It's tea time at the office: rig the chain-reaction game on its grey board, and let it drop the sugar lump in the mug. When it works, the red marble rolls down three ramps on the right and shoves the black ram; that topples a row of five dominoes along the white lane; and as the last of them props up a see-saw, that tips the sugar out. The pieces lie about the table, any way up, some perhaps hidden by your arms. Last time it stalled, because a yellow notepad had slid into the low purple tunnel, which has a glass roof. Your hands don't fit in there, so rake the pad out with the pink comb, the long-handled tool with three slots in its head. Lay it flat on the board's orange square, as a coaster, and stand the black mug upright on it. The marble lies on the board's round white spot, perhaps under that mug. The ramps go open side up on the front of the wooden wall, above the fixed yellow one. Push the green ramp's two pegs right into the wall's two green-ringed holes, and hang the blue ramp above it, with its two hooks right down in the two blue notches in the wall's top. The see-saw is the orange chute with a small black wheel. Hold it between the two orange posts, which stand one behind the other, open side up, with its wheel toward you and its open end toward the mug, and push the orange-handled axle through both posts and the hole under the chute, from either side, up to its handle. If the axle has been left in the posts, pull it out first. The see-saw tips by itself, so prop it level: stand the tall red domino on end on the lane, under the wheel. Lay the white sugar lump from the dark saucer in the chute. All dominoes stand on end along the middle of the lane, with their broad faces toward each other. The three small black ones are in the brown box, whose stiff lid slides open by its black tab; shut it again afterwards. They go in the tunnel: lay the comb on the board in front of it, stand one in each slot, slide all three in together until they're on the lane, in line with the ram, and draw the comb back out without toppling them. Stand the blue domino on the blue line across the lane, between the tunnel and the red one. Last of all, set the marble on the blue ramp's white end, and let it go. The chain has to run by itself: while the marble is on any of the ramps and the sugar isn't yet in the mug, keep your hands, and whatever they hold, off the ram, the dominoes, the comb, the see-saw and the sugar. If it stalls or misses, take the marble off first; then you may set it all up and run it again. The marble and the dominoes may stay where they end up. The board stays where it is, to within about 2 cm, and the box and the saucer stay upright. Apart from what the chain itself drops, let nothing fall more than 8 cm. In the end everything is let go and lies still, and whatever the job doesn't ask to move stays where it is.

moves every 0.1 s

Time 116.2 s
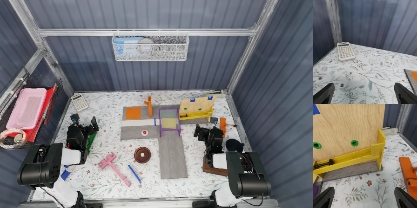C551 R571709376508537593599509488088 L403701383482519597598490520089

R499476497 L503481492497502500500
R497452494499498500500 L506462485494503501500
R496442486494497499500 L511461475487505501500
R496450479487496499500 L515474471480506501500
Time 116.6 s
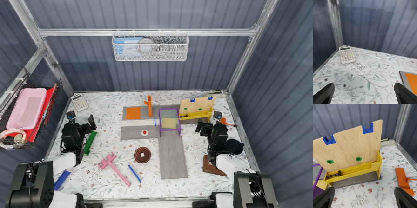C551 R571690375508531595599510489088 L404688378483521596598491519089

R494487468473495498500 L518501468471507500500
R493516461464494498500 L519520464465508499500
R492526458461493498500 L518521460464508499500
R493521456462493498500 L517513459466508499500
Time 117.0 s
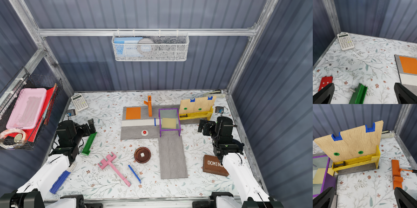C551 R570685367505553585599506491088 L408687369488546588599495516089

R492517457464493498500 L518506459468508499500
R491516458465493498500 L517504458469507499500
R491514456465493498500 L516508457469507499500
R492512454464492497500 L515512458468506499500
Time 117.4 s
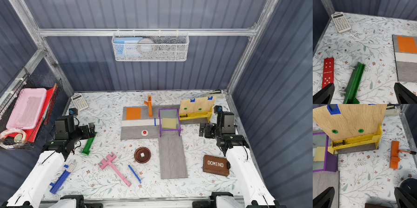C551 R569686358503575566600503493088 L412687360493568573599498512089

R492506453465492498500 L515509456468506499500
R493503454467493498500 L516505457469507499500
R493505461474494499500 L512503464476505499500
R494504466478495499500 L510501466479504499500
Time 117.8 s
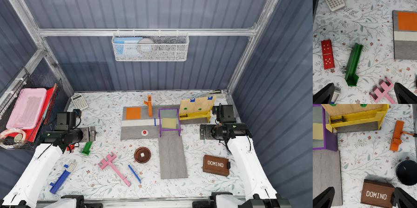C551 R568685350501589545600500497088 L415687351496584554600500507089

R495501471482496499500 L509501469481504499500
R496497477485496500500 L509498472483504499500
R496496481488497500500 L508496476486503499500
R497499484490497500500 L507495479488503499500
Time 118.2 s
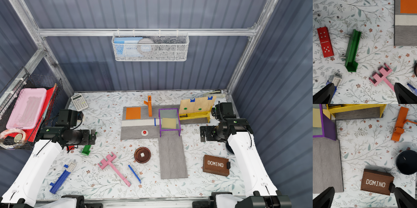C551 R567684345501594535600499498088 L417686345497591541600501504089

R497500487493497500500 L506494482490502500500
R496501490494497500500 L505493485491502500500
R496500492496497500500 L505493485491502500500
R496500494497497500500 L504493486492501500500
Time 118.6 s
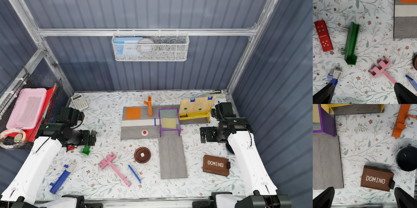C551 R567684344501595532600499499088 L418685342498594535600502502089

R497499495497498500500 L504494488493501499500
R497499495497498500500 L503495490495501499500
R497499495497498500500 L502496493497500499500
R497499496497498500500 L502496494
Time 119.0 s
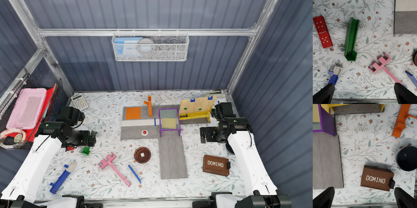C551 R567684343501595532600499499088 L418685340498595531600502501089

R497499496497498500500 L502496495
R498500496 L502496496
R498500496 L502496496
R498500497 L502496496
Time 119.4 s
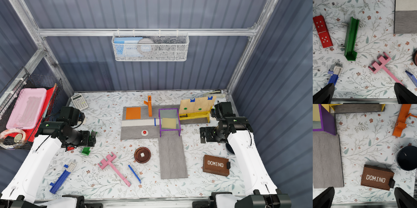C551 R567684343501595531600499499088 L418685340498595530600502501089

R498500497 L502496496
R498500497 L502496496
R498500497 L502495497
R498500497 L502496498
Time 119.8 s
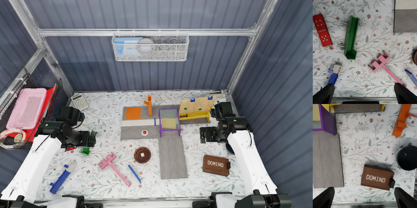C551 R567684343501595531600499499088 L418684339498596530600502501089

R498500497 L502497499
R499500498 L501498499
hold
L501498500
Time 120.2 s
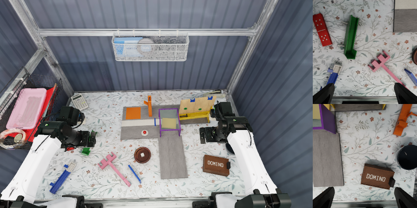C551 R566684342501595530600499500088 L418684339498596529600501501089

L501498500
L501498500
L501498500
L501498500
L501498500
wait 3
L489510499502502506500
L478521497503503511500
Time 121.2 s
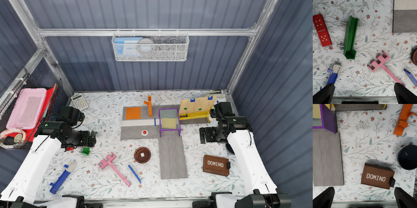C551 R566684342500596530600499501088 L419685338498595530600502501089

L470531496504504516500
L470539496504509515478
L473541499505513513477
L477542500505517510487
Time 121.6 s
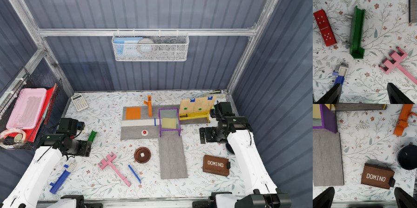C551 R566684342500596530600499501088 L412697334491594532599512493067

L484528504505514508500
L486526500505514508483
L487528495505515507483
L485537486504516508490
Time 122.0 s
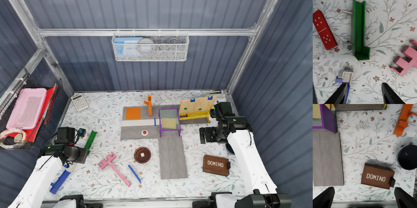C551 R566684342500596530600499501088 L407706332489593536597518482050

L489529490502513506500
L492527489502514506479
L492528487501513506479
L491536478500514507488
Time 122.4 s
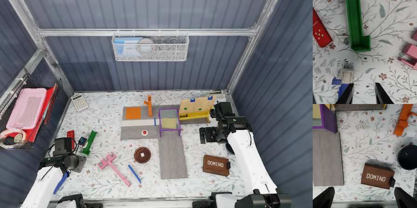C551 R566684342500596530600499501088 L405715326488592538593523472030

L493531480499512506500
L486520479500511507500
L479511477500510508500
L476509473500510509500
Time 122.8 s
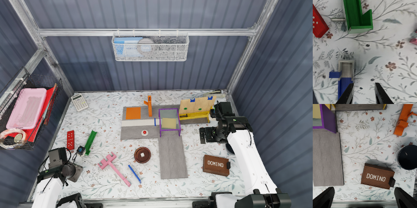C551 R566684342500596530600499501088 L399719319484590540590530468030

L481508472497510507500
L488508475496509505500
L492506479496508502500
L495507482496507501500
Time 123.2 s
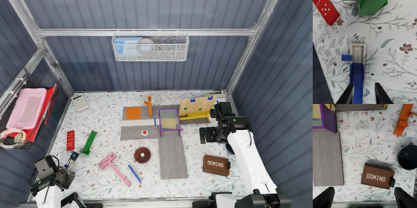C551 R566684342500596530600499501088 L392718313478589541587537466030

L497507485496506500500
L499507489497505500500
L499506491498505499500
L498504492499504499500
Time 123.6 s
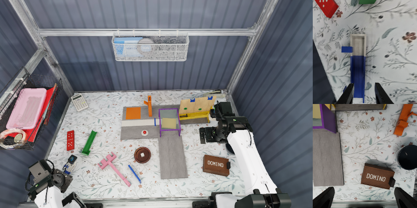C551 R566684342500596530600499501088 L390718309477589539586537464030

L498504492499503499500
L499503494500503500500
L500502496500503500500
L501502498500503499500
